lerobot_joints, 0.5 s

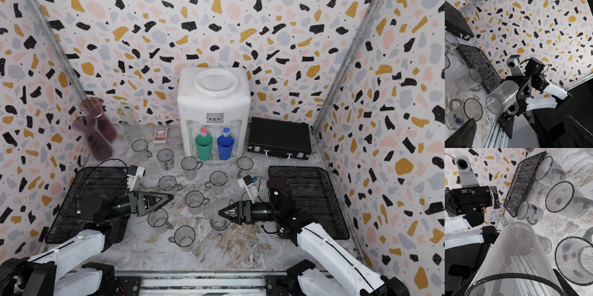R joints 26 55 29 -8 -52 37, 186 -74 186, 15 92 -35, 37 -38 -85, 70. L joints -9 64 13 67 68 -78, 205 111 242, 22 -97 12, -47 0 88, 98. Camera -127 -31 872, 65 -3 -76, -1 -100 4
{"right_j1.pos": 25.8, "right_j2.pos": 55.5, "right_j3.pos": 29.3, "right_j4.pos": -7.6, "right_j5.pos": -52.0, "right_j6.pos": 37.5, "right_grip.pos": 71, "left_j1.pos": -8.7, "left_j2.pos": 64.2, "left_j3.pos": 13.2, "left_j4.pos": 66.9, "left_j5.pos": 68.1, "left_j6.pos": -78.1, "left_grip.pos": 100}

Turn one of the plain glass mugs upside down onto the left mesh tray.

{"right_j1.pos": 33.0, "right_j2.pos": 81.6, "right_j3.pos": 36.8, "right_j4.pos": 45.5, "right_j5.pos": -58.9, "right_j6.pos": 47.1, "right_grip.pos": 54, "left_j1.pos": -9.0, "left_j2.pos": 64.2, "left_j3.pos": 14.2, "left_j4.pos": 65.8, "left_j5.pos": 66.9, "left_j6.pos": -76.8, "left_grip.pos": 100}
